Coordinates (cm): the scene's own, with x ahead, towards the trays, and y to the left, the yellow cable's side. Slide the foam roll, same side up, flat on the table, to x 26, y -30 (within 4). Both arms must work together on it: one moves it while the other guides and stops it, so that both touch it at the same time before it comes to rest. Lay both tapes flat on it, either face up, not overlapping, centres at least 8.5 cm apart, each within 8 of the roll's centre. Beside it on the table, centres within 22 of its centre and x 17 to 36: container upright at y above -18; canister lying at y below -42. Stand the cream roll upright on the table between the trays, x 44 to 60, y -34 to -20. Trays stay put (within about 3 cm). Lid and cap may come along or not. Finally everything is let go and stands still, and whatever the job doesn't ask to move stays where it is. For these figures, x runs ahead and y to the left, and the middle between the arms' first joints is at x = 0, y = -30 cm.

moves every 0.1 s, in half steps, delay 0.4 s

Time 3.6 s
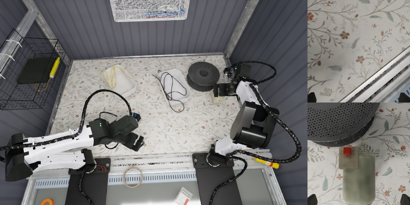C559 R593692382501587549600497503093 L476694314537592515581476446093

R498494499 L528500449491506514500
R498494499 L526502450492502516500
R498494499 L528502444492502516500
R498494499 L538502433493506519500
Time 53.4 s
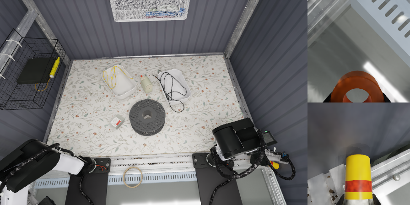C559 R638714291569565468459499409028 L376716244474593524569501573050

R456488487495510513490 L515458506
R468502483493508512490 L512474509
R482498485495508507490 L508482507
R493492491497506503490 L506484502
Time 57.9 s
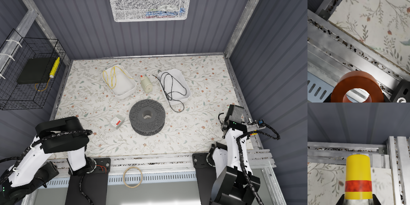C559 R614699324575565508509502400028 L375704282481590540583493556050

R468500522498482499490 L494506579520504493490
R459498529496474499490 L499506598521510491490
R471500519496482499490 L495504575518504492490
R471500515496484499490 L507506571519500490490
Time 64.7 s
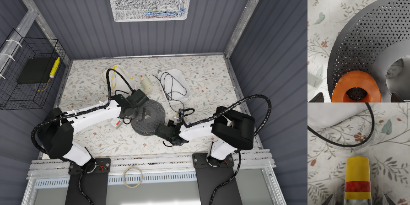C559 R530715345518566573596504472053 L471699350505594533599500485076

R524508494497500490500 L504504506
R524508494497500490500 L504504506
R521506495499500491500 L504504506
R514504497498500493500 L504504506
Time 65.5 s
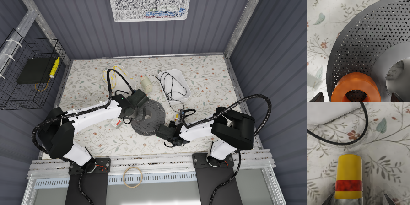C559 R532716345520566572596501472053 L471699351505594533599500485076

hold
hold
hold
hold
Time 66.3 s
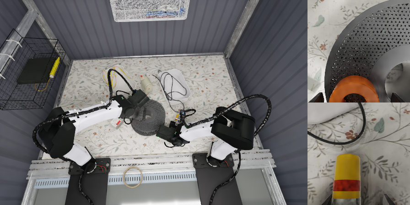C559 R533716344521566572596499472053 L472700351505594535599500486076

R482458469 L498468489
R468434454492498510500 L488442481
R464418442485496518500 L478414479501502498500
R476430444473496522500 L453412489504502495500
R487454444461494519500 L429430496502504494500
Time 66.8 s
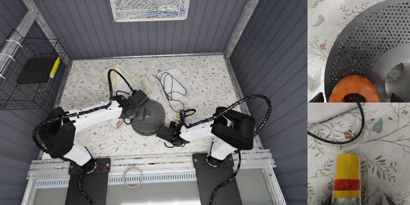C559 R533715343522566572596497473053 L472700351504594534599501486076

R498482454461496513500 L430460499
R494490455459492512500 L423484501496506500500
R485488456456488515500 L425496501494510500500
R480486462461490517500 L435496501494510498500
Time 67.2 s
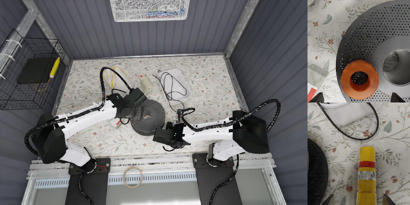C559 R526702337512570570597506478053 L469690349506593536599500486076

R474482462458486520500 L436490506500512496500
R470482456456484520500 L435490507500512494500
R473484460459486517500 L441492508500510494500
R462480449457482518500 L444490513505510493500
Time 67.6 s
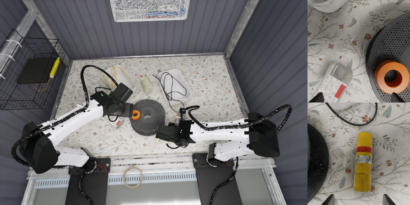C559 R526700332506581558598507480053 L455688351504593536599500488076

R456480441452480518500 L442490512507512492500
R460482448461482517500 L455490511507510492500
R451482437460480515500 L470486512507512492500
R446484424457478512500 L482486513507512492500
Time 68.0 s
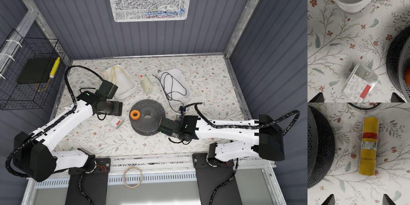C559 R524697328499590544598510483053 L443688352505593535599499489076

R445484430460480510500 L485488511507510492500
R439488423463482507495 L493488508507508494500
R440492417466482504495 L504486506507510494500
R430490407467482502500 L509486505507508494500
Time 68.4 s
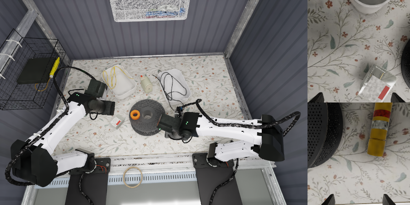C559 R520695322492596528599512489054 L434688354505593536599499488076

R446490428473490505500 L509486505507506492500
R446492428478494502500 L507486505507504492500
R445494426481496499500 L507486505507504494500
R433494412482496497500 L506486507507504494500
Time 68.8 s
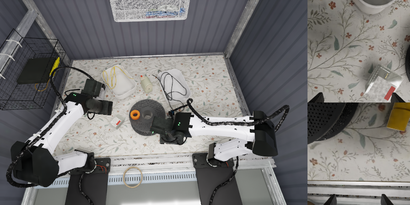C559 R512694312491599514600510498050 L432688354506593536599499487076

R449494431483500500500 L506486507507504494500
R453496433485504499494 L506486507507504494500
R450496430486506497494 L506486507507504494500
R438498416487504495500 L504486506507504494500
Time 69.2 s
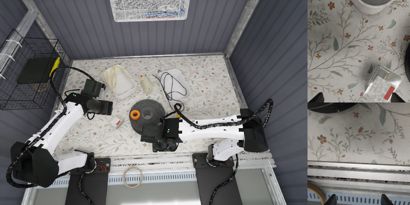C559 R504694303493599507600507505050 L432688354507593536599498486076

R451498432486504497500 L504486506507504494500
R458500435489508496500 L505488504504504495500
R464500437489510496500 L505490504504502495500
R459502433489508494500 L505490504504502495500
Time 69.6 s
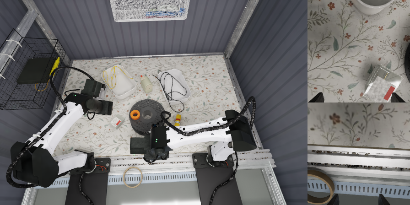C559 R496695294496600505600504507044 L432688354507593537599498486076

R465504440489508494500 L503490503504502495500
R472502451489508494500 L503490503504502495500
R483506459489508496500 L503490503
R489510466491506496500 L503490503
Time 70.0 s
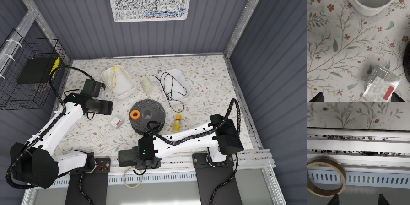C559 R488696285498600505600502507044 L433688354508592537599498485076

R493514467491506496500 L503490503
R491514469490504498500 L503492503
R488512470489504500500 L502494505
R484510470489504502500 L502494505
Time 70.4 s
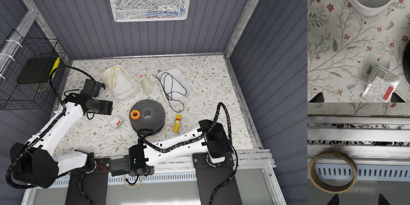C559 R484697280500600505600500505044 L433688354508592537599497485076

R484510470489504502500 L502494505
R485508473489504502500 L503494503
R487502473489504502500 L503494503
R488498476489504502500 L501494503
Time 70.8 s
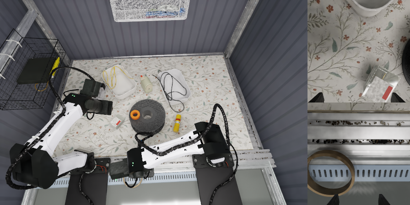C559 R484700279503600505600497504044 L433687354509592538599497485076

R488496474489504502500 L501494503
R490498475489502502500 L501494503
R492498476489502502500 L501494503
R492498476489502502500 L501494503
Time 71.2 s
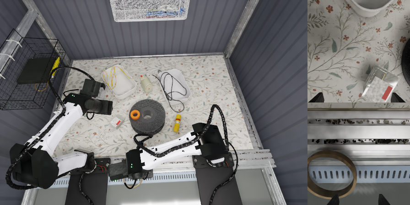C559 R483701279503600505600497504044 L433687355509592538599497485076

R492498476489502502500 L501496503
R492498476489502502500 L501496503
R492498476489502502500
R493498480491502501500
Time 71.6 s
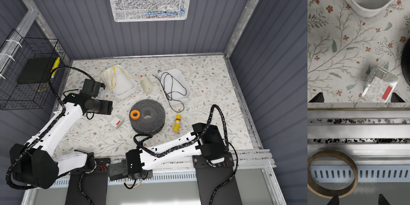C559 R483701278503600505600497503044 L433687355509592538599496485076

R494498487493502502500
R496500494
hold
hold
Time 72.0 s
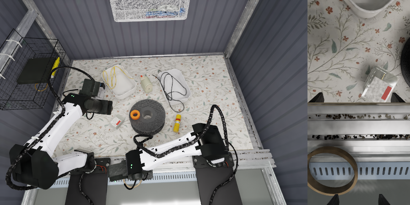C559 R483701277503600503600497503044 L433687355510592539599496485076

hold
hold
R501520498
R501538498
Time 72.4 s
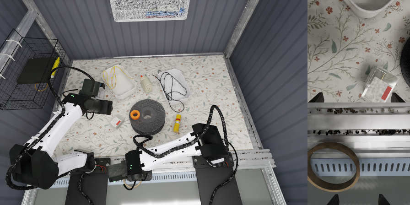C559 R482701276502600501600498503044 L433687355510592539599496485076

R501566496
R506588496
R503582497
R499566497
R494542498
R499530497
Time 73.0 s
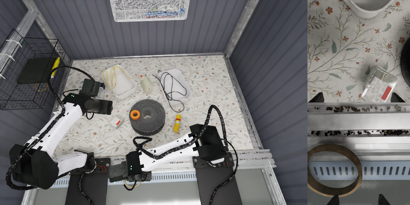C559 R482706275502600500600498502044 L433687355510592539599496485076

R504522500500500500488
R508516501501500498488
R510514502501500496494
R513512501
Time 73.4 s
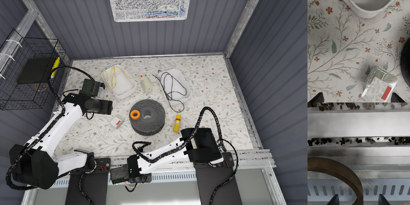C559 R481715275502600500600498502044 L433687355510592539599496485076

R513512501
R513512501
R514512503502498494468
R512512502501498496468
